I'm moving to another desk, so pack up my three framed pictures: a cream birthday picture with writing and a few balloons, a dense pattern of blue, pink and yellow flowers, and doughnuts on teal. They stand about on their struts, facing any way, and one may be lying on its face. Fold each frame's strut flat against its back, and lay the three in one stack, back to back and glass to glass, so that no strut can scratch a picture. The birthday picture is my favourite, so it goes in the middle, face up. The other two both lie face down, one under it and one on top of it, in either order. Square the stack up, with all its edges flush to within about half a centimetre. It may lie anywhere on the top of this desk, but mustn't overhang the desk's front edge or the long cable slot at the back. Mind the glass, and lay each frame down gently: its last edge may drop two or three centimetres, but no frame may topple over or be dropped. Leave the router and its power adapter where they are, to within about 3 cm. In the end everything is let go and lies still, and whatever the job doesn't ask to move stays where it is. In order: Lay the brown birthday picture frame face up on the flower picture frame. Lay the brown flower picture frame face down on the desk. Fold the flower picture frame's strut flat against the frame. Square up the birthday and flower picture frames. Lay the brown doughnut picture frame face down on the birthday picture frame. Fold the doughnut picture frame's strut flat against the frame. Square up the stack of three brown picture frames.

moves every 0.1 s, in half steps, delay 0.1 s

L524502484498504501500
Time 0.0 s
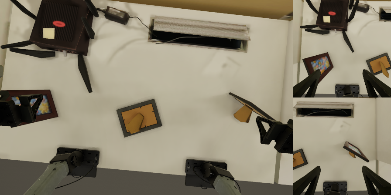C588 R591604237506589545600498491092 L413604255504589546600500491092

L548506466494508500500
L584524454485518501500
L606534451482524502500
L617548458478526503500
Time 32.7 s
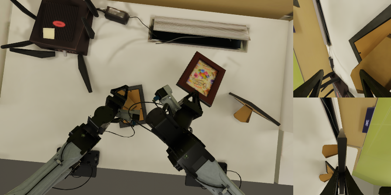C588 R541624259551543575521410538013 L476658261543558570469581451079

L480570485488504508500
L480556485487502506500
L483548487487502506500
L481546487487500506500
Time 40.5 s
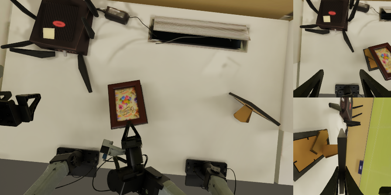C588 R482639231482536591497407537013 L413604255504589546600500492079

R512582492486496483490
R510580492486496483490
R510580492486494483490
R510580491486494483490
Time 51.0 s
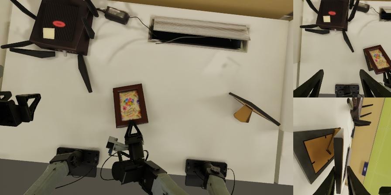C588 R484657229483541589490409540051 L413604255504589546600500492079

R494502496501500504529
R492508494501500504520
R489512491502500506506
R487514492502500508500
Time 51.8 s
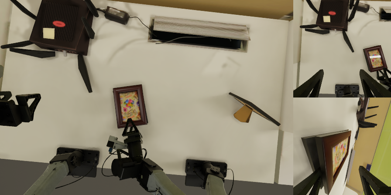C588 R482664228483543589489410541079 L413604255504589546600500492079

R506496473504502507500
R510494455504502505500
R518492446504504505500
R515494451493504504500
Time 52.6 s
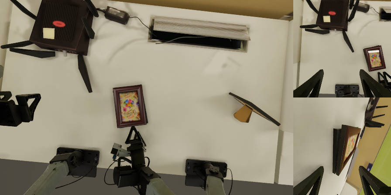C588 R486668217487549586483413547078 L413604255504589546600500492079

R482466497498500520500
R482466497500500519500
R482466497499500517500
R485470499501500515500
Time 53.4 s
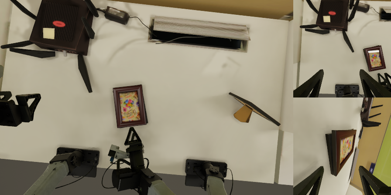C588 R484664217483549586491413548078 L413604255504589546600500492079

hold
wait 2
R521476493497508511500 L500500500499500498512
R541454484495516525500 L500500500499500498512
R575434490491532545500 L498500501500500500506
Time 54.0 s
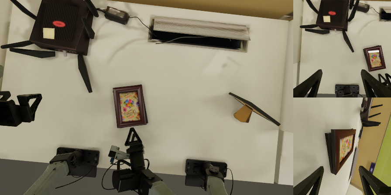C588 R486660216483549585495413549078 L413604255504589546600500492090

R603436500487544557500
R620456520484558560500 L511518496497510499500
R617470531482564561500 L523536493494520500500
R614486547479572559500 L544566488489536499500
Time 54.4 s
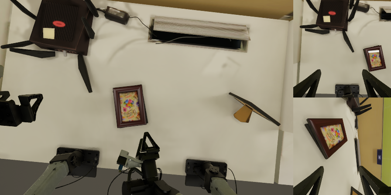C588 R503646218491551585537422551078 L414607255505590544599500488090

R611496550479572557500 L563586486489550499500
R607500549481574557500 L572596483492560501500
R602498547483574556500 L573596478494562500500
R596494544484574554500 L571594473496564499500
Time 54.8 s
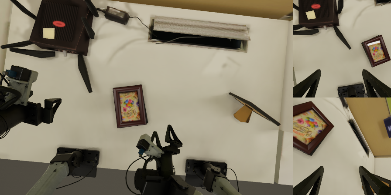C588 R519643225506558581570439538078 L422620253513592538594500466090

R591488542488574554500 L570594469496566499500
R587480541491576556500 L569596467494568500500
R588478537492576553500 L570596464493568498500
R588478532494576552500 L570598464493568498500
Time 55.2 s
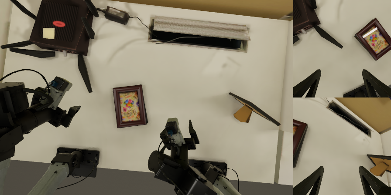C588 R535639232522566572593463506078 L432635250522593529579500439090

R589476528498576551500 L569598465492568496500
R590476523500576551500 L569602465492566496500
R588474520502576550500 L567608466492564494500
R588472513503574549500 L567610461492562496500
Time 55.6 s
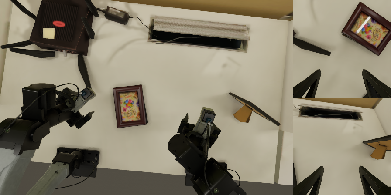C588 R551633237532572561593488466078 L441650247530593521556501417090

R587472509503574549500 L564608458494562496500
R587472503505574549500 L564608456494558496500
R586472499507574546500 L558608454494556496500
R583474496507574546500 L547592457492540496500
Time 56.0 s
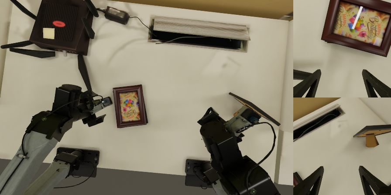C588 R567626238536578551572511431078 L451666245535593513530502405090

R580476493509574546500 L534574464492526496500
R577480492509574546500 L527550472492516496500
R577484490509574546500 L521538474491510497500
R574492495509574546500 L522528476491508497500
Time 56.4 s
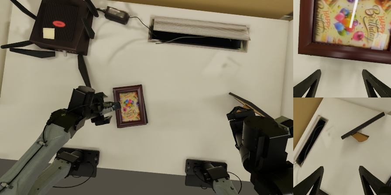C588 R582619237537583542533530411078 L456674243536593510521503402090

R573504497507574546500 L522522476491504497500
R573522504503574547500 L520518479491504497500
R571532506502574550500 L521516481491502497500
R571548512500570551500 L520516485491500497500
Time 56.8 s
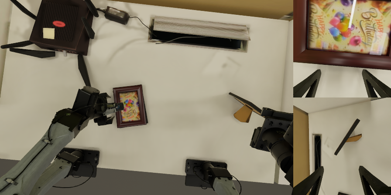C588 R596617236533588533486539409078 L458675242536593508518502402090

R573560516498568551500 L523512488492500496500
R560564516496554546500 L525510492495500497500
R548560518496542539500 L526508496
R524540515498524526500 L518506498
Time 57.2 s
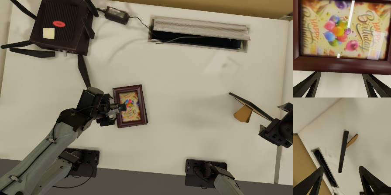C588 R607625238523595524450532420078 L461676241536593507518500402090

R510526511499512515500 L513504500
R502518508499506509500 L511502503
R506516504496504508500 L511502503
R507518502496502506500 L511502503
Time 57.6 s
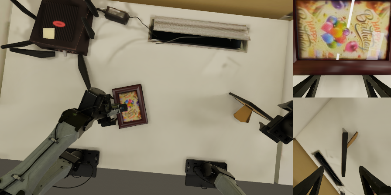C588 R608626239519595524445531423078 L461677241536593506519500402090

R507518502496502506500 L511502503
R506518500495500504500 L509500501
R504514501 L506500500
R502508499 L506500500
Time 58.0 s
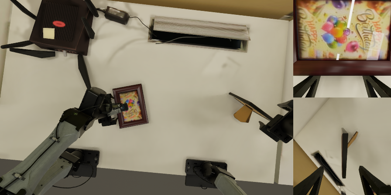C588 R609627239518596523443529423078 L462677241536593507518500402090

R499506498 L504500499
L504500499
R499504498
R499504498
R499504498
R499504498
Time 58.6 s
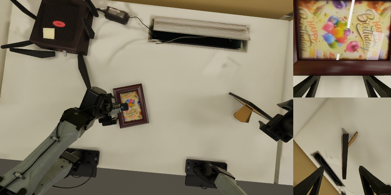C588 R609627239518596523443529423078 L462677242536593507518500402090

R499504498
R499504498
R499504498
R499504498
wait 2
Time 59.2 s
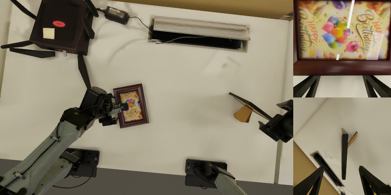C588 R609628239517596522443528423078 L463677242537593506518499402090

hold
hold
R499514504502500499471 L482494495
R499528511505500496471 L466488492
R498536507504500499486 L455464491500496500500
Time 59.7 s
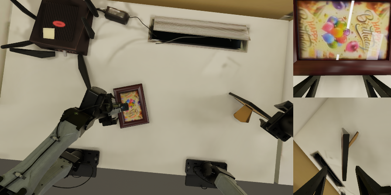C588 R609631241518595524444530423051 L462676241538592505518498402091

R497532503 L444440497503492501500
R496520501 L432398522509468501500
R496512501 L421364547513446502500
R496502499 L411342563515426501500
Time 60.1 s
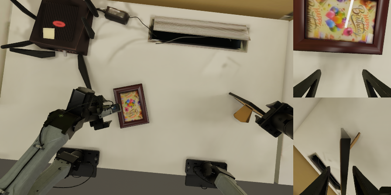C588 R610637241518596523444529423050 L453664240537593505531493405090

R496494499 L402342561514416504500
R496490499 L393350554511410507500
R496488501 L388354549511406507500
R496488501 L383352540511404507500
